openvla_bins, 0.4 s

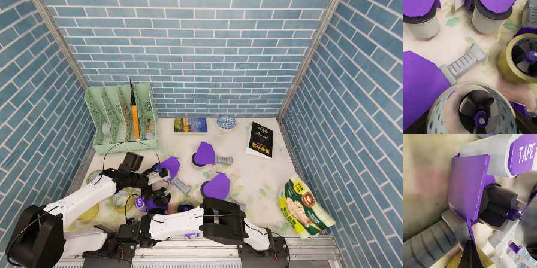R -174 341 789, -4 2 100, -3 -100 2, 0. L -175 229 821, 62 35 70, 24 77 -60, 80. Camera 880, 1 -64 -77

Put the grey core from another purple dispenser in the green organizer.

128 128 128 128 128 128 0 128 126 125 128 127 127 192
